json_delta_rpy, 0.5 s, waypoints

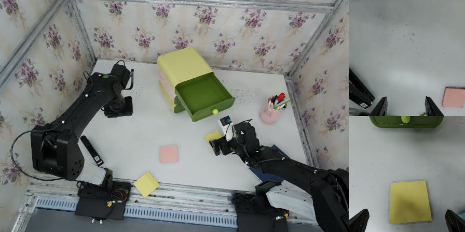R 252 -149 68, 62 40 -67, 54 -84 0, 96. L 267 265 166, 22 3 -98, 24 -97 2, 48. Camera -196 28 875, 56 3 -83, 9 -100 2

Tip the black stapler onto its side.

{"right": {"position": {"x": -8.4, "y": -3.9, "z": -19.1}, "rotation": {"roll": -2.3, "pitch": 3.7, "yaw": 1.4}}, "left": {"position": {"x": -80.2, "y": 102.8, "z": -35.9}, "rotation": {"roll": -0.1, "pitch": -0.1, "yaw": 21.0}, "grip": 0.60}}
